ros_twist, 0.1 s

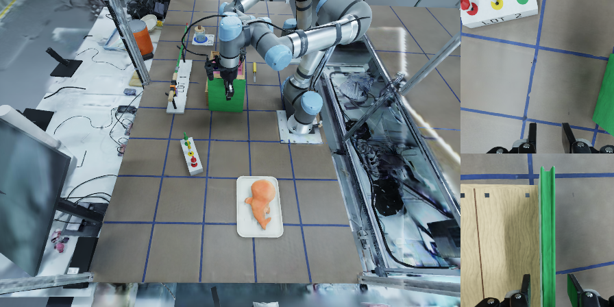R 457 201 208, 1 25 -97, 4 97 25, 37. L 449 449 337, 1 0 -100, 18 -98 0, 28. Camera 455 1131 1014, -2 -48 -87, -100 -1 3

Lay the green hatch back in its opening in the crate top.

right_twist: {linear: {x: 0.000, y: 0.000, z: 0.000}, angular: {x: 0.00, y: 0.00, z: 0.00}}
right_gripper: {position: 0.034}
left_twist: {linear: {x: 0.000, y: 0.000, z: 0.000}, angular: {x: 0.00, y: 0.00, z: 0.00}}
left_gripper: {position: 0.028}
